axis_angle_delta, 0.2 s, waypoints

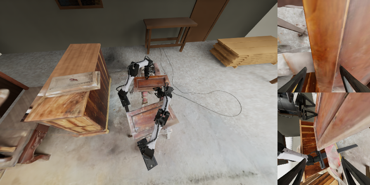R 371 193 836, -31 85 -42, 23 -36 -90, 85. L 416 477 800, 2 -7 -100, -39 -92 6, 79. Camera -45 -250 1667, 23 51 -83, 91 -42 0

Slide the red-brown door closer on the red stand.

right gripper: 8.5
left position: -0.5 -0.3 -1.7; rotation: 0.05 0.99 -0.15 0.5; gripper: 7.6
